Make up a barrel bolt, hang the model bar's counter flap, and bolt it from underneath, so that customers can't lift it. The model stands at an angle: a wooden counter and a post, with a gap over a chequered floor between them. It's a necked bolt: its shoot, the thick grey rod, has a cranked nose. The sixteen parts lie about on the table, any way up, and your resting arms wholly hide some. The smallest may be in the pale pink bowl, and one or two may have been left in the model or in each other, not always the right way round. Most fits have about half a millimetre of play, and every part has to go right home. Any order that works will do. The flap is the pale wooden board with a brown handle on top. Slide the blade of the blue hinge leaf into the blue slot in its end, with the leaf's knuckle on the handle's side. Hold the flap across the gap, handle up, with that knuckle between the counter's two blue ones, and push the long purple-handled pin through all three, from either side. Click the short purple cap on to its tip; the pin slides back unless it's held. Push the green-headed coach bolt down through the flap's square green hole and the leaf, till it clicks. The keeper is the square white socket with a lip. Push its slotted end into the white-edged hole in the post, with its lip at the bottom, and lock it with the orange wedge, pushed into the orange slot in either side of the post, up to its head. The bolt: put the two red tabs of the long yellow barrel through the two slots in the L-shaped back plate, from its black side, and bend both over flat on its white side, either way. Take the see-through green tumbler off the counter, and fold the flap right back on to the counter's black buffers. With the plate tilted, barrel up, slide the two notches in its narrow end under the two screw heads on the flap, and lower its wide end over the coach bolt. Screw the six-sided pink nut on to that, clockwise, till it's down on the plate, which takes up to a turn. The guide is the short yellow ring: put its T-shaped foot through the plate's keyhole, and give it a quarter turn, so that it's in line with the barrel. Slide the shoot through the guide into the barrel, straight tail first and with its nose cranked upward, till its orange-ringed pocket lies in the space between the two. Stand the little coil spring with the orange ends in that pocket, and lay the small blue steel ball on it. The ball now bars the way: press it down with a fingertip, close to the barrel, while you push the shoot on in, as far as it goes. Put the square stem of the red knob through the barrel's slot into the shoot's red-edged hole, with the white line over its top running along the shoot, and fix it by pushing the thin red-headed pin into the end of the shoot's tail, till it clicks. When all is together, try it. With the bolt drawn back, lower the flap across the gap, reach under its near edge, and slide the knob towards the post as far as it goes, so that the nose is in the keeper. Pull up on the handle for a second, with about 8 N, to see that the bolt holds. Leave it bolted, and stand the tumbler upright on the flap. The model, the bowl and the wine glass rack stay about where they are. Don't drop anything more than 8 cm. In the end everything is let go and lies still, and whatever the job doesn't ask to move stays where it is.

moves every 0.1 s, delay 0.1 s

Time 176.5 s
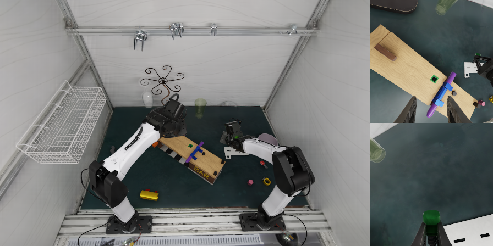C549 R563702397497574567594524477013 L496663375526583549595469502038

R433440503537454507490
R432439499537454508490
R432437496538453508490
R432437492538453509490
